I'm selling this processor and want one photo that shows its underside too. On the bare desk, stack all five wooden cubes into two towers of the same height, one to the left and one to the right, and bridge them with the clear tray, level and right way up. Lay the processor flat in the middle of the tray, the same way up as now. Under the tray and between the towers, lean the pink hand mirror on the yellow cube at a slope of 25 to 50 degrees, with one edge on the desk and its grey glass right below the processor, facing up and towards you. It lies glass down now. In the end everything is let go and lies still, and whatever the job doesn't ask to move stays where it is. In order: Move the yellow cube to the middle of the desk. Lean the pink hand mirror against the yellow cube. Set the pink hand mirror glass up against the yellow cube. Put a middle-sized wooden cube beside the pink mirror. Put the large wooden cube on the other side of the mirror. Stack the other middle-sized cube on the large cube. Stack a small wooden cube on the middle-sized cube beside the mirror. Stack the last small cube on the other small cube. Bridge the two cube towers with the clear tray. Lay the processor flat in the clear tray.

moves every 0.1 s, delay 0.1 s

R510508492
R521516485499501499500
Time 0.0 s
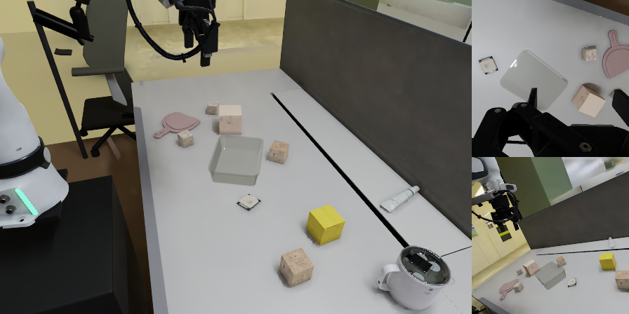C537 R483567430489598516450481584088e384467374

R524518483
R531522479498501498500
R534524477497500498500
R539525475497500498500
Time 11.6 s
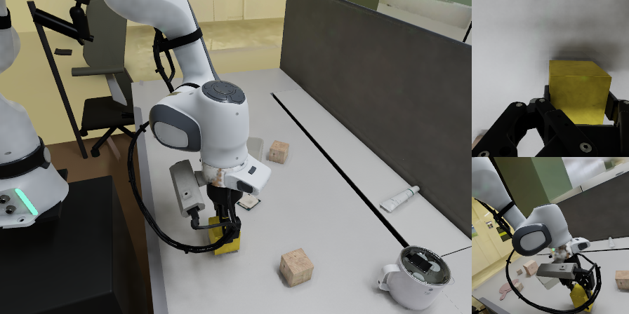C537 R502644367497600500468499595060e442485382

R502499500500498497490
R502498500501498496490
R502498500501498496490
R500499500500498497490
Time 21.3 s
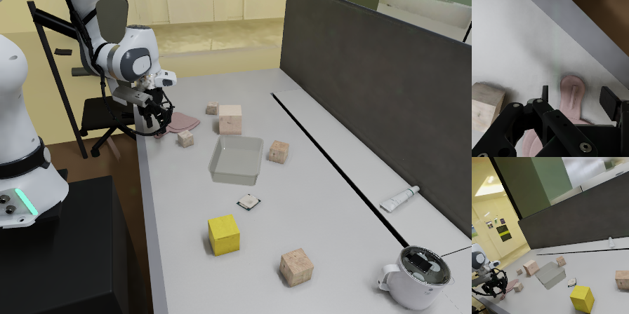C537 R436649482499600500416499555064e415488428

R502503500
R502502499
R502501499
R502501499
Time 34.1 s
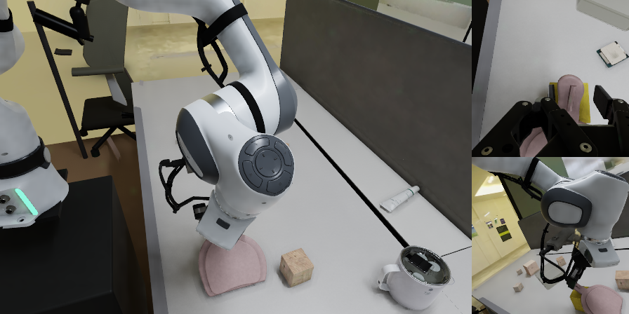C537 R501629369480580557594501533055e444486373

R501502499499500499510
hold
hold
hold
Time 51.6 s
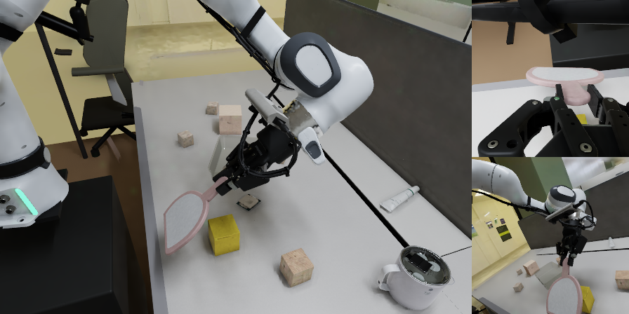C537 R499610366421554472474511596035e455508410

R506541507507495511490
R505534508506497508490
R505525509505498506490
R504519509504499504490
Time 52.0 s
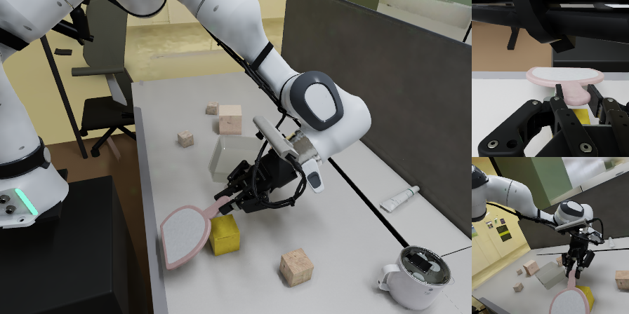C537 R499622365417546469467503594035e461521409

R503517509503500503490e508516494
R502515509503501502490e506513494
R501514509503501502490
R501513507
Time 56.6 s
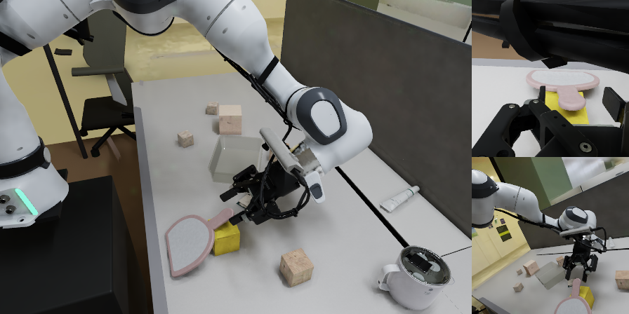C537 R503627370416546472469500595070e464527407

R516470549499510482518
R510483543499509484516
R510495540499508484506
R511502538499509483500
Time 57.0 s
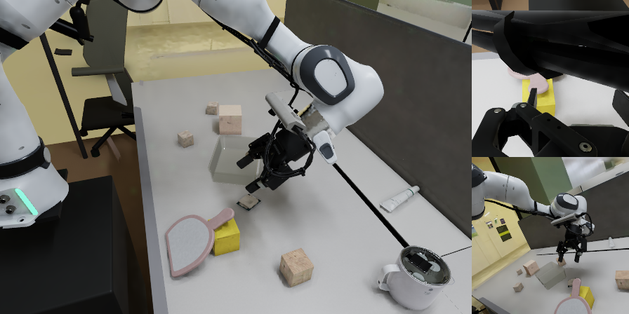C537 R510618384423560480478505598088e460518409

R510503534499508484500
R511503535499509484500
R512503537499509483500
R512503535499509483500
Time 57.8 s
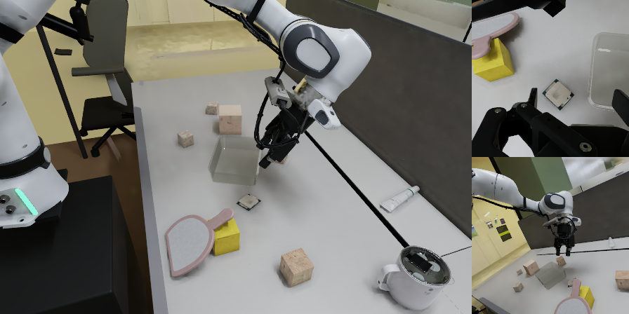C537 R522622409443582491499510599087e453510415

R511508538500509483500
R510508537500509484500
R510509538500509484500
R511510538500509483500
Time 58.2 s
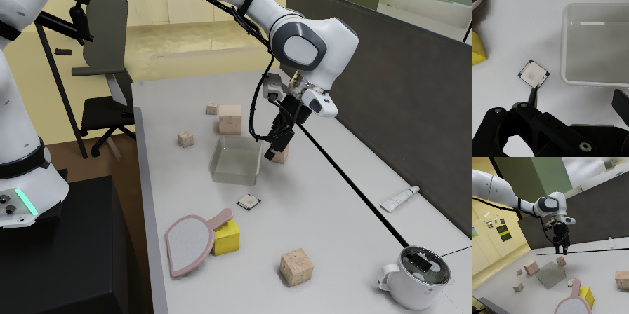C537 R527625421457590496510510599087e450508419

R510510536500508484500
R510511536499508484500
R511512536499509484500
R511512534499508484500
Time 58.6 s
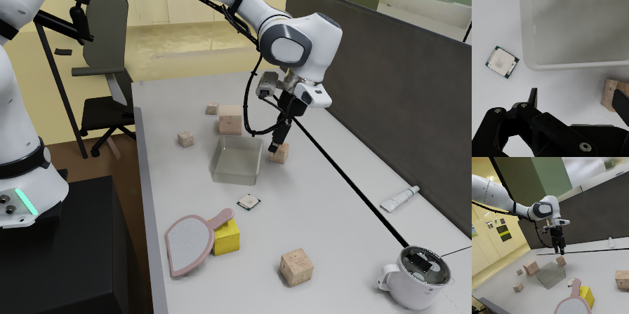C537 R533629433471596499521508597087e446507423

R512515533499508484500
R512517530499507484500
R512518525499506486500
R510517520498505488500
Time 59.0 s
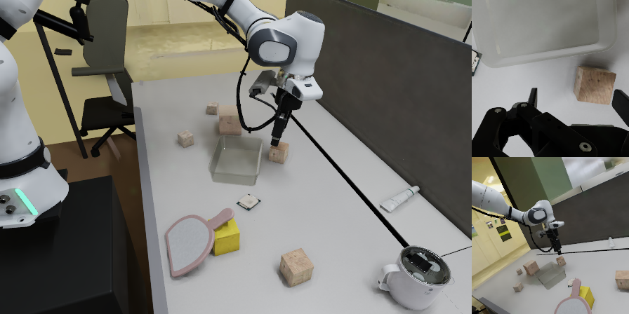C537 R537632446486599501531503595087e443508428

R507512511498503491500
R505513506498502493500
R504513503499501494500
R504513502499500495500
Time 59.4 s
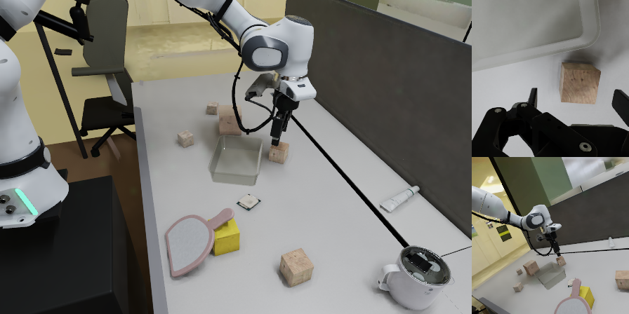C537 R539636451493600501536501593087e441511431

R503513501499500495500
R503512502498500496500
R503511502498499496500
R503510503498499496500
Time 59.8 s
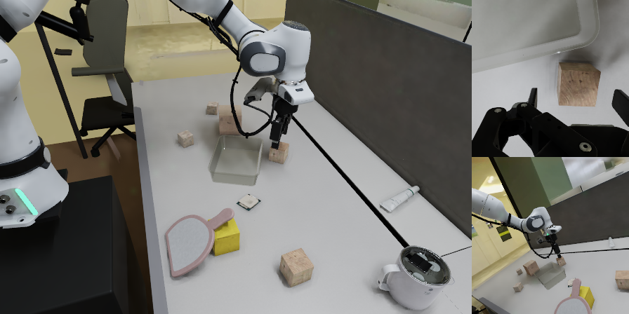C537 R540639452495600501538500592087e442513432

R504510504499499495500
R504507502499499496500
R503505501499498497500
R503503500499498497500
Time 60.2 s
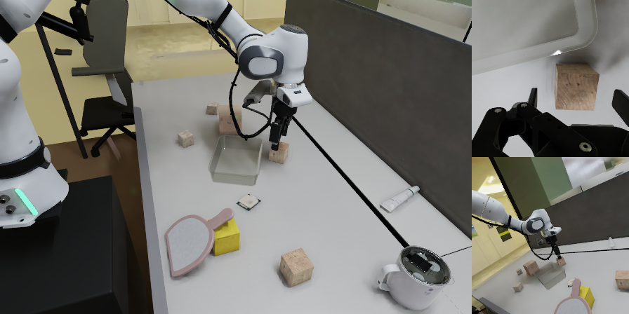C537 R540642453497600501539500592087e442514433

R503502500499498497500
R503502499499498497500
R502502499499498497500
R501502499499498498500
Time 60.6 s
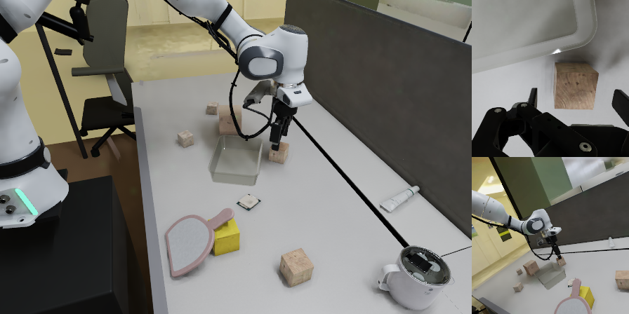C537 R541642453498600501539500592087e442514433

hold
R499500498
R499499497
R499499497
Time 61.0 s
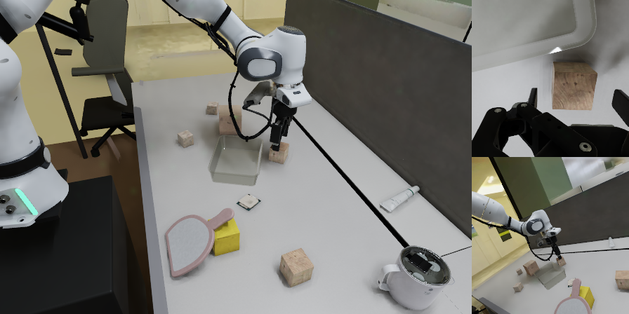C537 R541643454499600501538500593087e441515434

R499499497
R498499497
R498499499
R498499500
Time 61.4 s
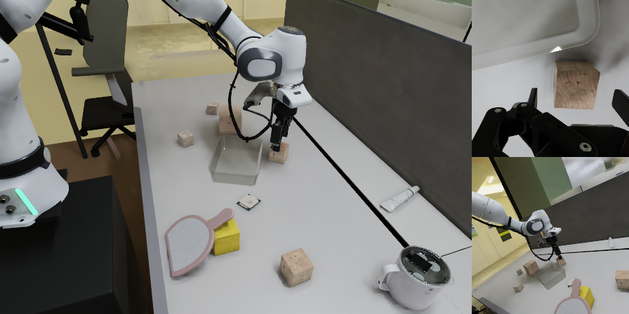C537 R541643453499600500537500593087e441515434

R499498501
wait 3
R500505501500501500500
R500511502500502500500
R500517503
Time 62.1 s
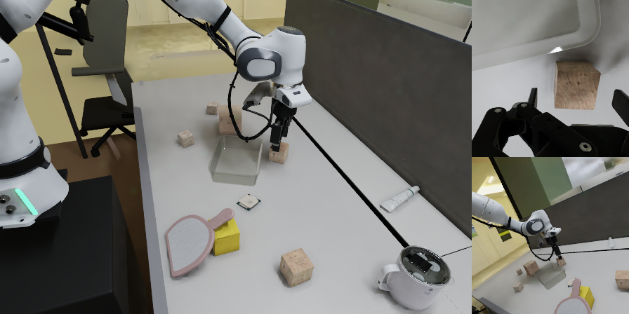C537 R541643453500600500537500593087e441515434

R501522504500503500500
R501520504
R503515504
R504509504
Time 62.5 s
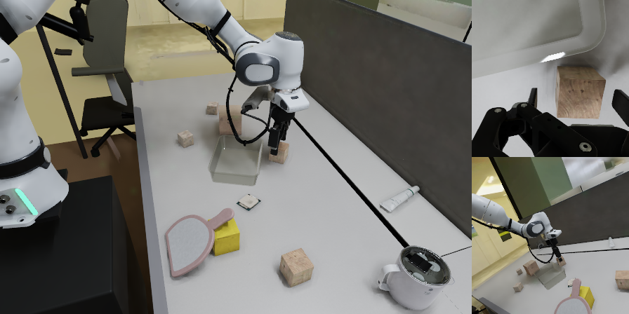C537 R540646453499600500538500592087e441517435

R505506505
R505505505
R505505505
R505505504500502500460
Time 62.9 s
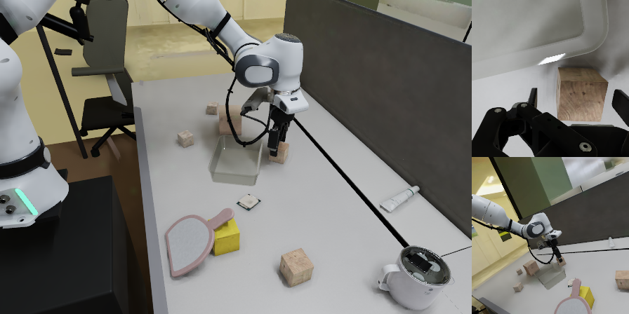C537 R540647453499600500538500592087e442517435

R505504503500502500460
R504503501500501500460
R502502500500500500460
R501500499500500500460
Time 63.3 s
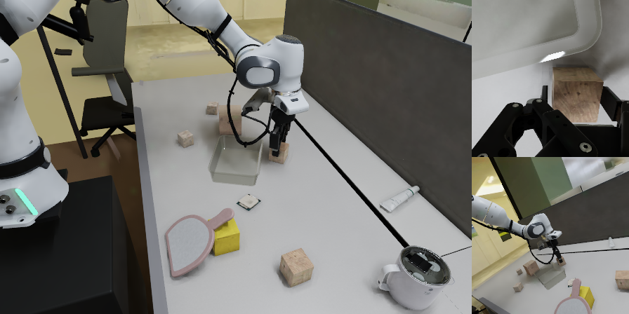C537 R541648454500600500540500592060e442519435

R500499499500500500460
R499499499500500500460
R499499500500500500460
R499499500500500500460
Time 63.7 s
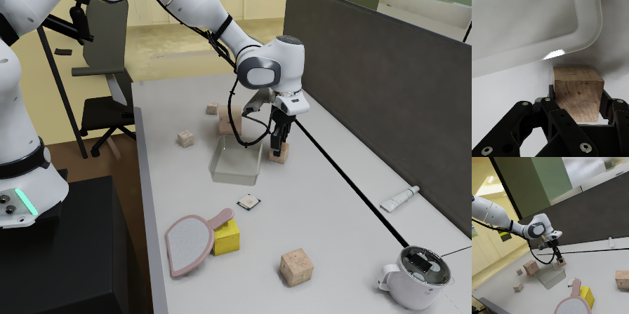C537 R541648454500600501540500592050e443519435

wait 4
R498481499500499500490
R497464498500498500490
R496465497
R493471496
R489482495499499503490
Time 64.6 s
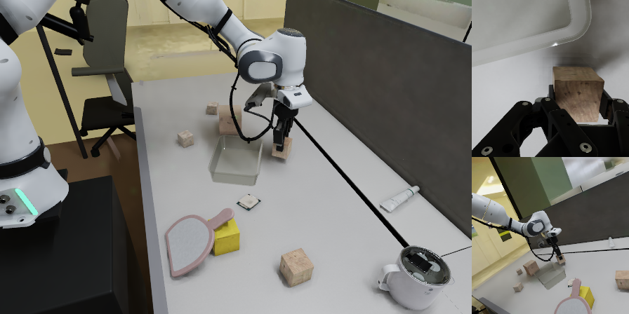C537 R543643455502600502539498592050e442517434

R488491494498499503490
R488494493498499503490
R491495495
R494495497
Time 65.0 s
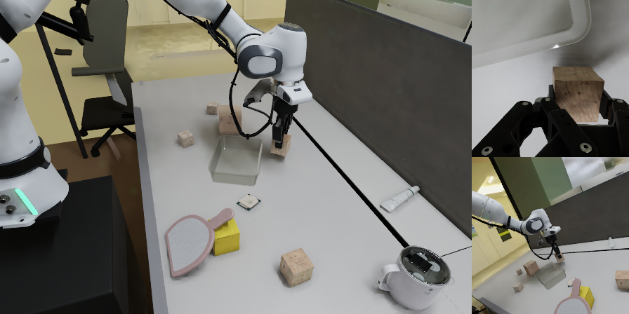C537 R542641454500600501539499592050e441514434

R497496499
R499497500
hold
hold
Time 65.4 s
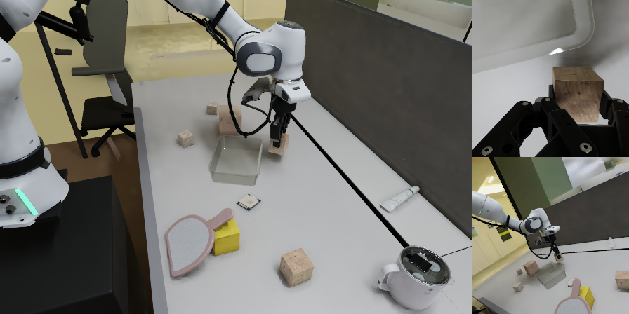C537 R540639453499600500539500592050e440513434

hold
R502501500
R502501500
R502501500
R502501500
R502501500
R502501500
R502501500
R502501500
R502501500
R502501500
R502501500
R501501500
R501501501
R493483494500492500490
R485465488500485499490
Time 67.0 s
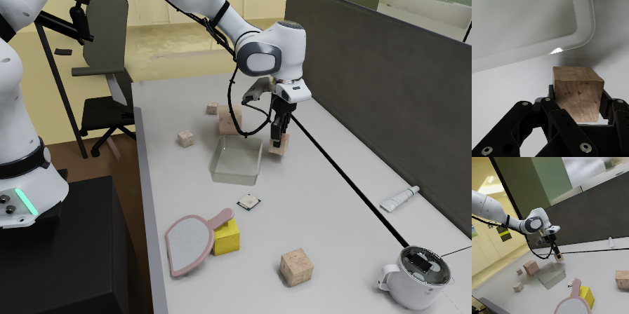C537 R540639453499600500538500593050e440512433

R476458481500479500490
R466455477501476500490
R458463476502474501490
R455471475502473501490
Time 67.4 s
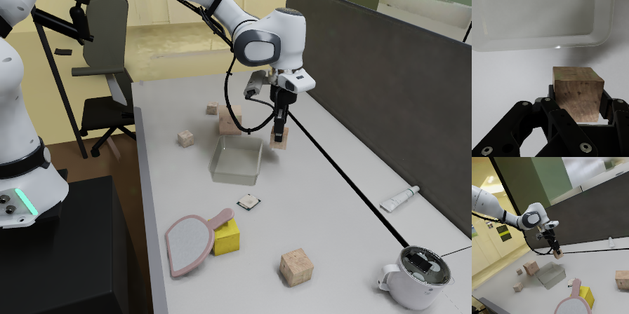C537 R538630448500600499518501598050e437504430

R455479474502472500490
R456483474502472499490
R457486475502472498490
R458488477502472498490
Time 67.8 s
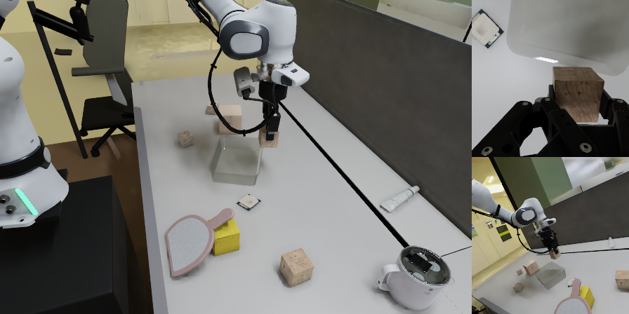C537 R529624439498600499489501599050e432493424

R458490478502472498490
R458491479502472498490
R459492479502472498490
R460493480503472498490
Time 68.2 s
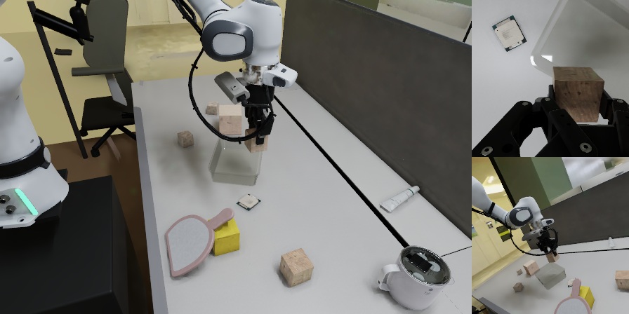C537 R519623431498600498461501592050e428486417

R461494480503472498490
R462495479503472498490
R463496478503472498490
R464496478503472498490
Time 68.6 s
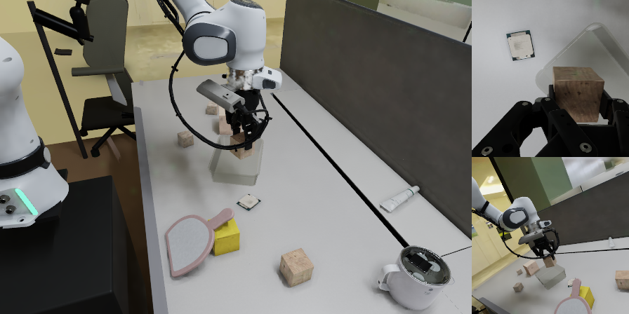C537 R510623423498600498436500577050e424480410

R464497479503472498490
R464498479503472498490
R465499479504472498490
R465500479504472497490
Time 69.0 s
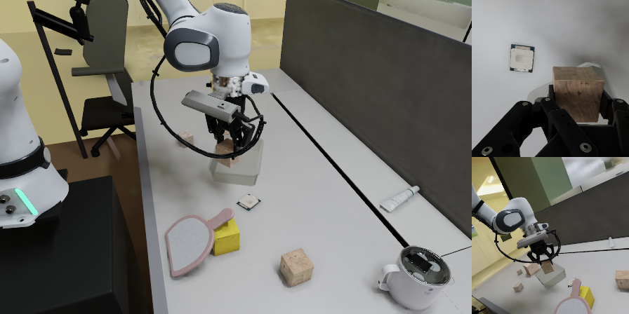C537 R501624415497600498417499555050e421476403

R466500479503472497490
R466501479503472497490
R466502480503472497490
R466503480503472497490
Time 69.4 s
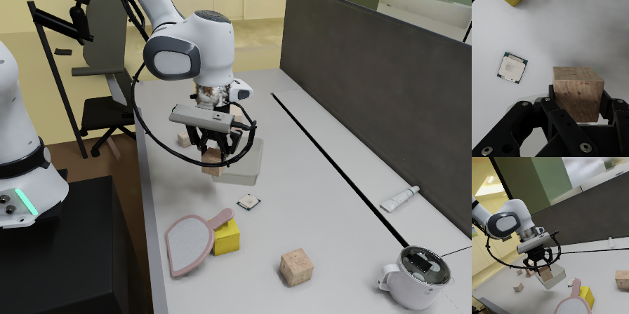C537 R492625408497600498404497529050e419473397

R467504480503472497490
R467505479503472497490
R468507479503472497490
R468508479503473497490
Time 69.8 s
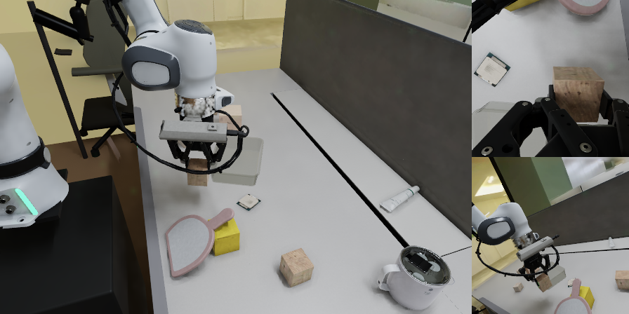C537 R483628400496600498400496500050e417472393

R469512480503473497490
R470516481503474496490
R479512487502483496490
R489515488500490496490
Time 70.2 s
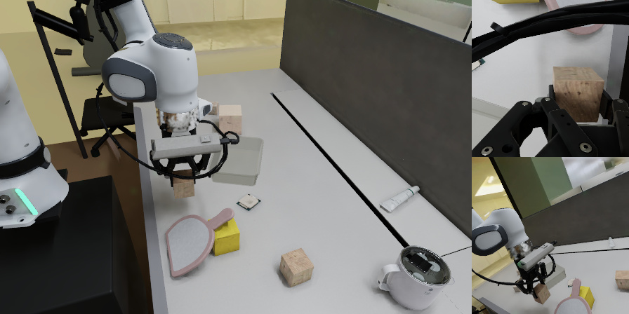C537 R474633394497600501404497472050e417472391

R498519488499496497490
R501517490499498497490
R504519488
R506519488
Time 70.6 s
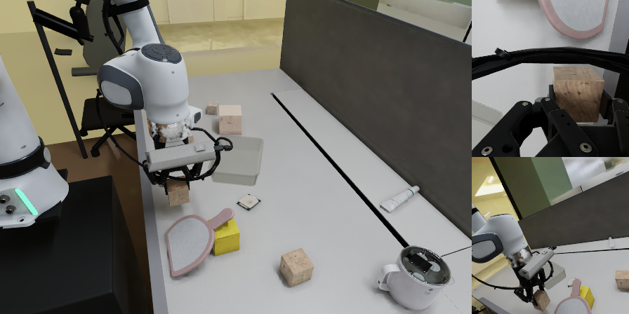C537 R471637392498600502406499466050e421473392

R507519489
R507515490
R506513491
R506511492498501498490
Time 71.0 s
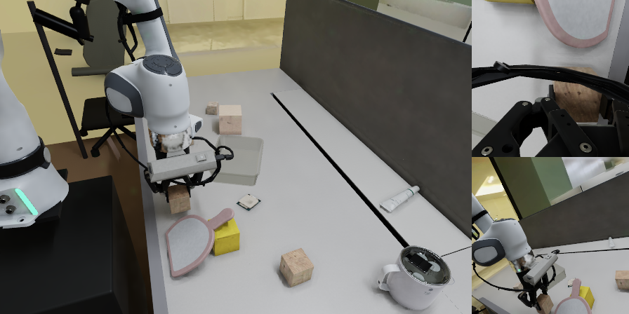C537 R472641390498600502406499465050e427476394

R505511492498501498490
R505511492498501498490
R505511491498502498490
R504510491498502498490
